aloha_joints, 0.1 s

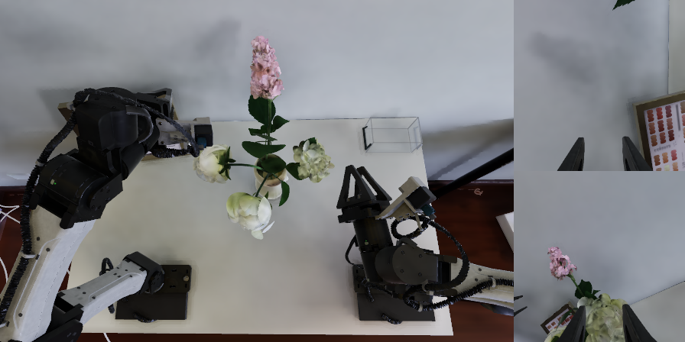R joints 80 33 27 14 70 38, 187 -162 325, 99 16 5, 15 -69 -71, 35. L joints -28 67 86 -51 -13 84, 309 187 386, 83 -20 -51, -49 14 -86, 35. Camera -4 -2 910, 32 4 -95, 0 -100 -4
[-0.491, 1.168, 1.507, -0.891, -0.223, 1.464, 0.37, 1.391, 0.571, 0.467, 0.242, 1.228, 0.661, 0.37]

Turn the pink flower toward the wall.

[-0.474, 1.151, 1.501, -0.884, -0.168, 1.475, 0.38, 1.391, 0.571, 0.467, 0.242, 1.228, 0.661, 0.38]
